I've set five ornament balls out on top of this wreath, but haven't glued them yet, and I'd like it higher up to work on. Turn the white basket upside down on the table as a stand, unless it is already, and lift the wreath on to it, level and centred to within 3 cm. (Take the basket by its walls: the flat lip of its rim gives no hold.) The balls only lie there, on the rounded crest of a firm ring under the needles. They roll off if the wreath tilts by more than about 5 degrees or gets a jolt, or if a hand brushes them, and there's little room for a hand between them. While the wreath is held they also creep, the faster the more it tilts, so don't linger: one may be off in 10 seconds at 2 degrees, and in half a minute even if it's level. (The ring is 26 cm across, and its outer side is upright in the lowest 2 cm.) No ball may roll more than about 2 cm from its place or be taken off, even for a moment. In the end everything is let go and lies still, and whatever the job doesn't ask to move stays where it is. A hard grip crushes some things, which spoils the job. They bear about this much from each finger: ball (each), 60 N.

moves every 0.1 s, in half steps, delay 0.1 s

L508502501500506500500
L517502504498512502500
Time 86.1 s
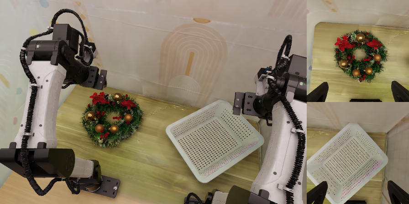C553 R578625338510589544598500479094 L443623366509590543598498482094

R500498500 L535506505499526504500
R500496500 L552510508497540505500
R500494498502502500500 L564510507499550504500
R500490498 L570510508499554504500
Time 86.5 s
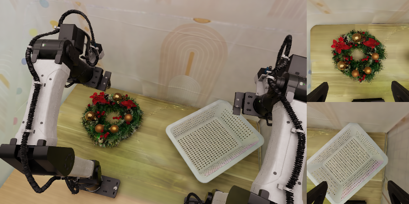C553 R578625338510589544598500479094 L448625367512591540596500471094

R501484496506502497500 L577506503501556504500
R501478494508504497500 L579504502500558502500
R501472492510504497500 L581502498502558502500
R501464490511506494500 L579500498504558499500
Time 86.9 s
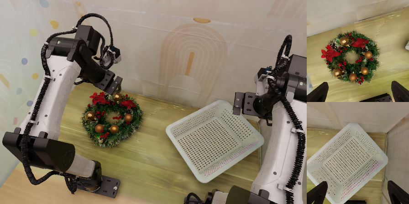C553 R578625338510589544598500479094 L458628367519593533585502447094

R500454488515506494500 L582498494506560499500
R500446484517508493500 L582496494506560497500
R499440480519508493500 L584498492506560497500
R499440478519510493500 L583498490505560495500
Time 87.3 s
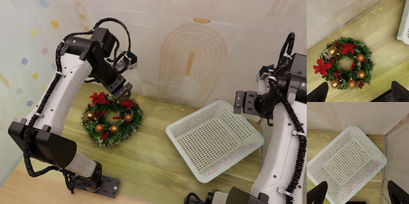C553 R578621338511587547597500478094 L470631366525593525567503425094

R498440474519510493500 L585498485507560495495
R500440472517510491500 L584496481507560495495
R499438468519512491500 L586496477507560493495
R499438464519514491500 L583498475505558493500
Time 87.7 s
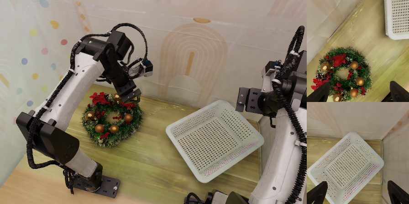C553 R577614337515583554597499475094 L481634363530594517543503410089

R498438458519514493500 L583500472505558491500
R496434456521514493500 L582500470505558491500
R495432452521514493500 L584502463505560491500
R493434451521514493500 L583504461505560491500
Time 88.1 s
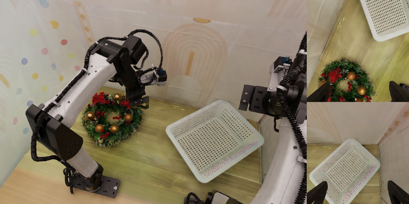C553 R577606333520577561596498471094 L492637358534594509516504401088

R492432449523514493500 L583506457504560489494
R492434447523516493500 L580506454504558489494
R491432443523516493500 L577510448502558490494
R491432441525516492500 L577516444501560490500
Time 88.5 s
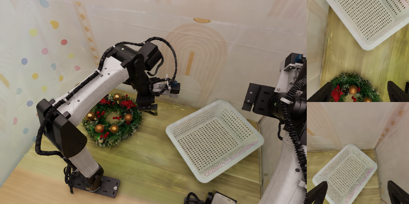C553 R576597328526569568594498467094 L504640352536593501487506401081

R489434439525516492500 L574522440499560490495
R489438437525516492500 L571526437499558490500
R487442437525514494500 L569530431497558490495
R487444437523514494500 L564536426495558491500
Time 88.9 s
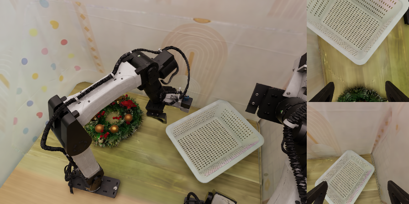C553 R574588321532559574592499461094 L515643344537592492460509409075

R489462453518512495500 L544528445495542493500
R488466461516508498500 L542530443495542493495
R490472461514508498500 L544532439495544493500
R493474469512508498500 L540528443493538493500
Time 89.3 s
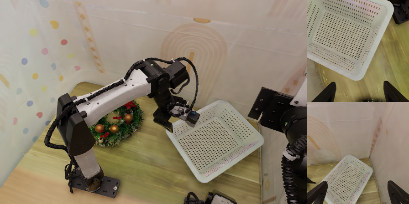C553 R573582314537550578590500457094 L522648336537592485441511420070

R492480475510504499500 L539538438491540495500
R491484479508504499500 L539542434493540493500
R491486481508502499500 L535540434493538493500
R491486483508502499500 L531546435491534495492
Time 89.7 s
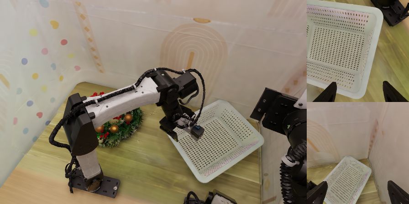C553 R572581313539549578589500455094 L527653328535591478427512432069

R495486481508504499500 L526544446493528493492
R493486483506502499500 L521544452491524495500
R494488487 L518538455491522495500
R497492492 L518528461491520495500
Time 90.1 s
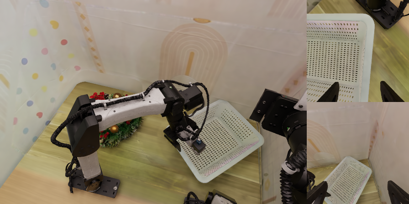C553 R572579311540547579589501455094 L530660321533591474419512442061

L513520468491516495500
L508520473491512497500
L504520473492510499500
L502522473490508499500
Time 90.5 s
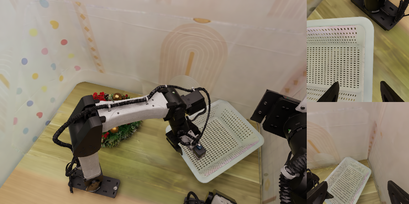C553 R572579310541546579589501454094 L532663319533590473417514446061

L502520473490508499500
L502522473490508499500
L502520473492508499500
L502514473492508499500
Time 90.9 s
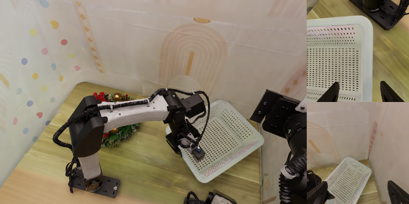C553 R572579310540546579589501454094 L532666318533590472416515447061

L500508476490506501500
L501504480490506501500
L499504480490506501500
L499504480490506501500
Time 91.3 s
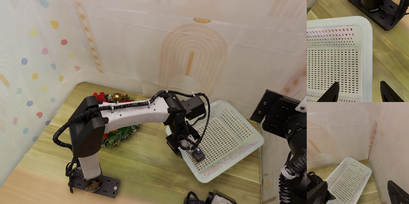C553 R572579310540546579589501454094 L532667317533590472416515448061

L499504480490506501500
L499502482492504501500
L498502488494502501500
L499500492
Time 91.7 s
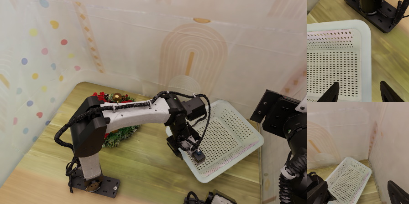C553 R572579310540546579589501454094 L533668315533589469415514449061

L497500496
hold
hold
hold
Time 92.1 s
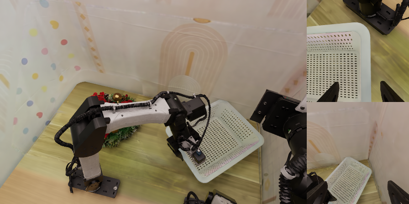C553 R572579310540546579589501454094 L533668315533589468415513449061

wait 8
L501512492
L506524483502500498500
L515536478501500496492
L528536486503498493492
L536524497504496489500
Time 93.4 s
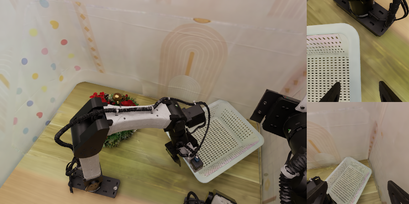C553 R572579310540546579589501454094 L531673310529589465413509451056

L537522505504496489488
L533522505505494491488
L531520505505496493494
L529516504505496493500
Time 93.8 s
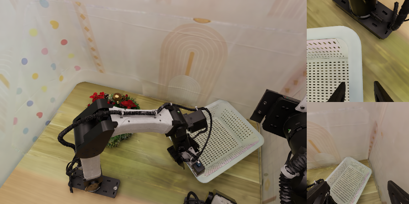C553 R572579310540546579589501454094 L533677308530589465413510451042

L524510509505496493500
L522510509505494493485
L522512509505494493485
L521514507505496495493
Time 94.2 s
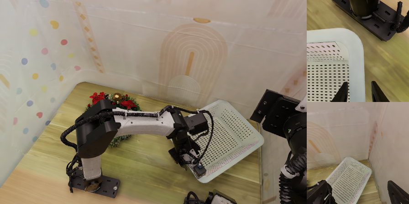C553 R572579310540546579589501454094 L535679307531589465413511451032

L519512507505496495488
L518510510505496495488
L516506510505496495477
L511506508504496497483
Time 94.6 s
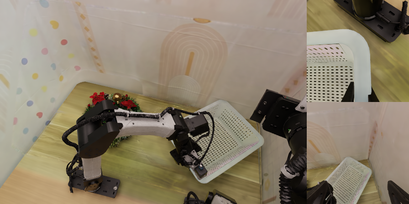C553 R572579310540546579589501454094 L537680307533588466414513451010

L507508509
L509506509
L509506509
L507506507
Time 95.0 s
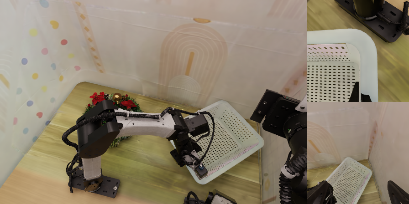C553 R572579310540546579589501454094 L537680307533588466414513450003

L507506507
L507506507
L505506507
L505506507
L505488503
L504470497502498500498
L506432485490492498498
L510394474479486495498
L515366476467482493498
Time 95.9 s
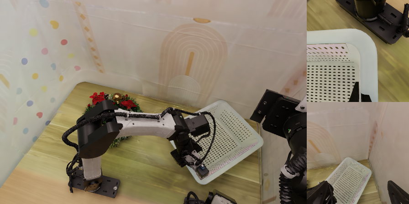C553 R572579310540546579589501454094 L537679307532588466415511448003

L519346479457480486498
L520340485451480483498
L517340489449478481498
L516340498448476479498
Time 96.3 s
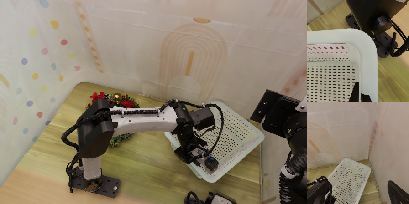C553 R572579310540546579589501454094 L540666304535582454421500438003

L514344498448478479498
L514344498448478477498
L510346499446480478498
L508348501446480478498
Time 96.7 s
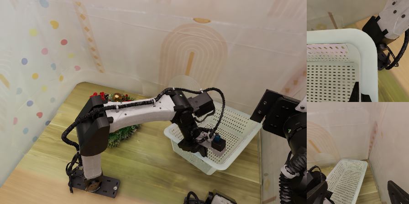C553 R572579310540546579589501454094 L544653306546570444431489429003

L507348503444480478498
L505352503442480478498
L501352504440480479498
L499356504438480479498
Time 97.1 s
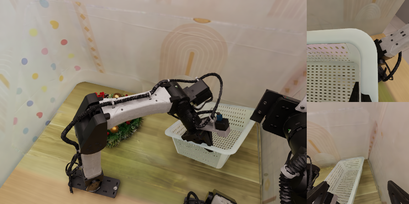C553 R572579310540546579589501454094 L548643310557555439440478423003

L497364507438482479498
L496376511439484481498
L496384515439486481498
L494392515439488483498
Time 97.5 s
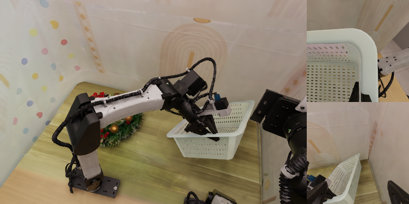C553 R572579310540546579589501454094 L551632316570537439451463421003

L494398513439490483498
L494404515437492485498
L494410517437494487498
L492414517440494489498
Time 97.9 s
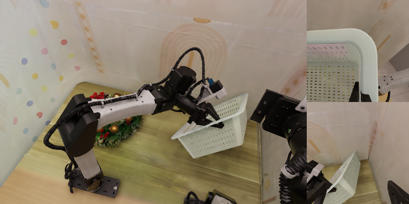C553 R572579310540546579589501454094 L554624323581515444458449425003

L493420521442494490498
L496428531446490490498
L504432540450486487498
L503434548453480485498
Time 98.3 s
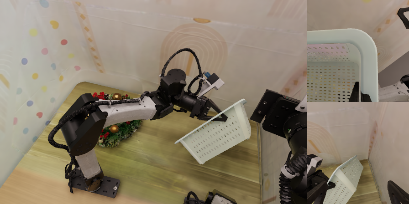C553 R572579310540546579589501454094 L556618326584498446461429442003

L504434556455476482498
L503438558457472482498
L505446560455470482498
L505456562453470483498
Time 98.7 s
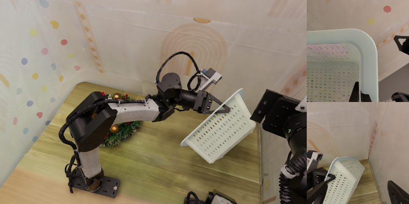C553 R572579310540546579589501454094 L558615332589485456464418456003

L505462562453470483498
L505470560453470483498
L503478560451470485498
L503486558451470485498
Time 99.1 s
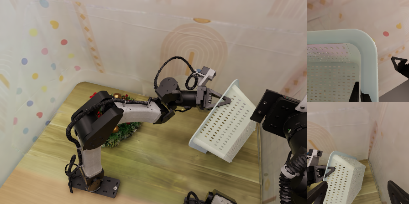C553 R572579310540546579589501454094 L560614340593474474466411470003

L504492552451470485498
L504500544451472485498
L504506540453474483498
L502512538455474482498
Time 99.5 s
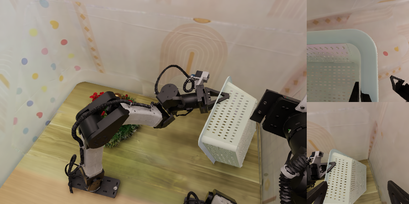C553 R572579310540546579589501454094 L562618348595468495468406487003

L498514539457474482498
L495516531463476483498
L492512526471480484498
L490496516484486484498
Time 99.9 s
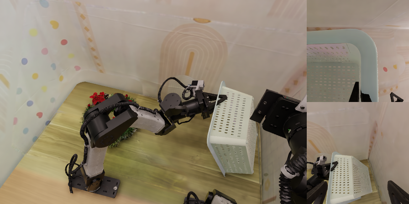C553 R572579310540546579589501454094 L563626353594467514466406506003

L490492512492488485498
L491490507496490486498
L490490503498492486498
L490486501500492488498
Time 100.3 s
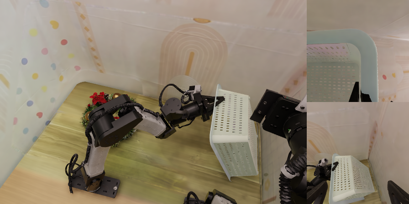C553 R572579310540546579589501454094 L563631355592467522464407512003

L492490501501494490498
L494494501501496492498
L494498503501496492498
L494502503501496494498
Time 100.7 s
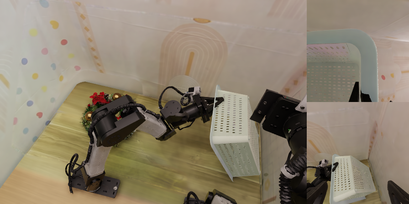C553 R572579310540546579589501454094 L563632355591465523462408512003

L496502501501496496498
hold
hold
hold
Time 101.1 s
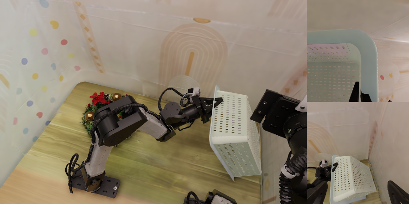C553 R572579310540546579589501454094 L562632355590464524460409513003

hold
L498498500502498500514
L498498502502498500508
hold
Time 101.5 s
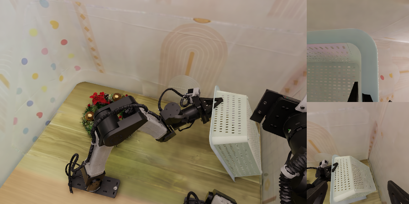C553 R572579310540546579589501454094 L562633355590464525460409513009

L498490502
L498488502
L498488502
L498488500
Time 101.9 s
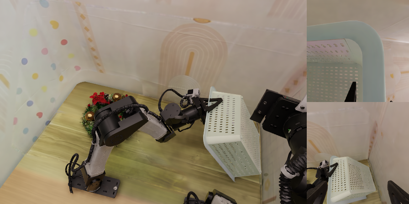C553 R572579310540546579589501454094 L562634355590464525461409513011

L494488503504500499500
L491486505504500501500
L487490508505500507508
L483494507506500513508
